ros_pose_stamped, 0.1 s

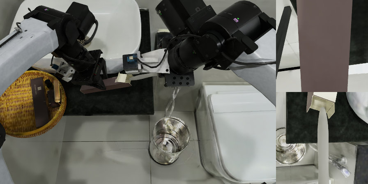R 303 -64 260, 33 28 -90, 93 7 36, 9. L 341 95 144, -7 -41 -91, 98 -20 2, 27. Camera 0 -2 701, 49 -1 -87, 0 -100 1
right_pose: {position: {x: 0.3031, y: -0.0640, z: 0.2597}, orientation: {x: 0.646, y: 0.730, z: 0.221, w: 0.029}}
right_gripper: {position: 0.0090}
left_pose: {position: {x: 0.3407, y: 0.0949, z: 0.1442}, orientation: {x: 0.759, y: 0.615, z: -0.161, w: 0.143}}
left_gripper: {position: 0.0271}

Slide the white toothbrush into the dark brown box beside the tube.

right_pose: {position: {x: 0.3059, y: -0.0535, z: 0.2470}, orientation: {x: 0.652, y: 0.727, z: 0.216, w: 0.026}}
right_gripper: {position: 0.0032}
left_pose: {position: {x: 0.3409, y: 0.0951, z: 0.1442}, orientation: {x: 0.759, y: 0.615, z: -0.160, w: 0.143}}
left_gripper: {position: 0.0246}
